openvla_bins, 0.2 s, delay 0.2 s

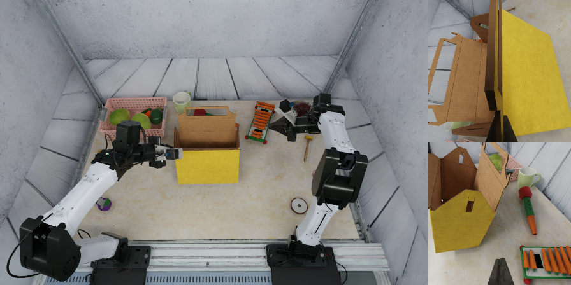R 212 -59 906, -85 2 52, 31 -79 53, 0. L -131 25 844, 75 -6 65, 2 100 7, 2. Camera 950, -2 -55 -83

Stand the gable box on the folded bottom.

128 128 128 128 128 128 0 128 132 129 155 129 128 0
